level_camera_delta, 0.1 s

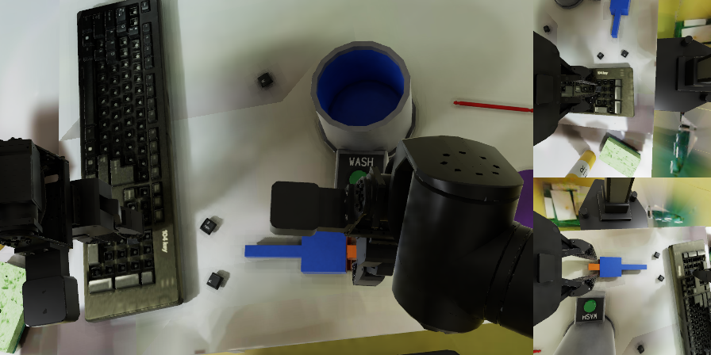R -71 832 162, -30 95 2, 5 0 100, 36. L -371 803 192, 0 100 2, -99 0 -11, 20. Camera 849, -21 93 30, 98 22 0

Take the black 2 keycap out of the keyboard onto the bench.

R500500500500500500501 L499509501500500500499
